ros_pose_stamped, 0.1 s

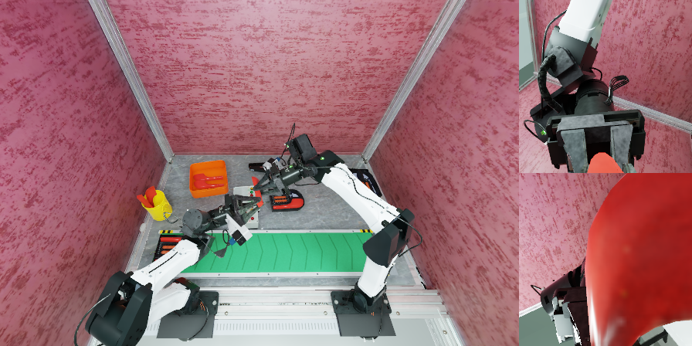R 269 62 335, -25 89 -39, -15 -43 -89, 19. L 219 63 343, 23 -93 29, -16 -33 -93, 19. Camera -120 67 892, 64 -1 -77, -1 -100 1
right_pose: {position: {x: 0.2685, y: 0.0624, z: 0.3353}, orientation: {x: -0.832, y: -0.003, z: 0.148, w: 0.534}}
right_gripper: {position: 0.0192}
left_pose: {position: {x: 0.2188, y: 0.0629, z: 0.3427}, orientation: {x: -0.140, y: 0.577, z: -0.805, w: 0.002}}
left_gripper: {position: 0.0186}

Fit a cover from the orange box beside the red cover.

right_pose: {position: {x: 0.2680, y: 0.0625, z: 0.3361}, orientation: {x: -0.831, y: -0.005, z: 0.149, w: 0.536}}
right_gripper: {position: 0.0064}
left_pose: {position: {x: 0.2199, y: 0.0632, z: 0.3426}, orientation: {x: -0.143, y: 0.576, z: -0.804, w: 0.005}}
left_gripper: {position: 0.0335}
